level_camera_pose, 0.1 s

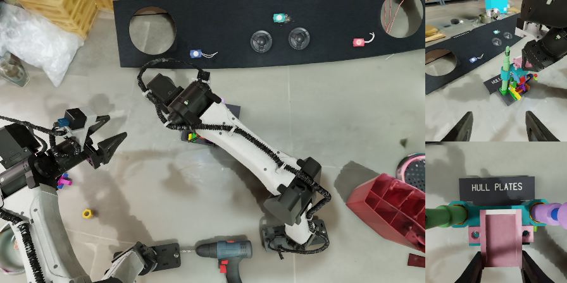R -36 621 272, 8 92 39, 98 0 -20, 42. L -236 534 208, 65 34 68, 73 1 -69, 59. Camera 829, 0 95 31, 100 0 0
R491655318508592539598500480042 L441633302565534568573501431059

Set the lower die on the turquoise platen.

R491656318508592539598500480000 L441633302565534568573501431060
